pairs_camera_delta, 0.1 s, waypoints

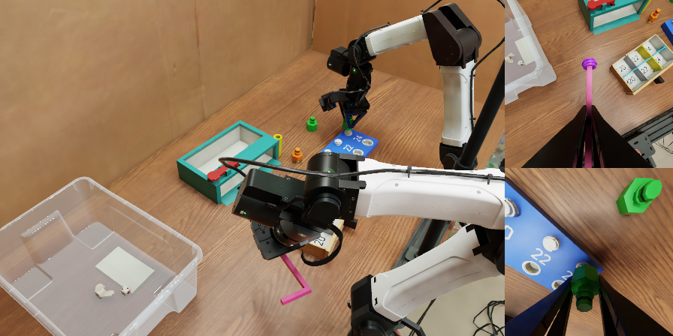R 298 -142 1245, 0 75 67, -12 -66 74, 32. L 37 127 727, -22 33 92, 90 -30 32, 8. Camera 779, 0 -75 -66

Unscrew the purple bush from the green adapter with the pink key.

R: position x=+4 y=+8 z=-1 rotation rx=-0.7 ry=-0.4 rz=-0.8 grip=-32 | L: position x=+0 y=+1 z=+0 rotation rx=-0.2 ry=-0.4 rz=-0.3 grip=-8
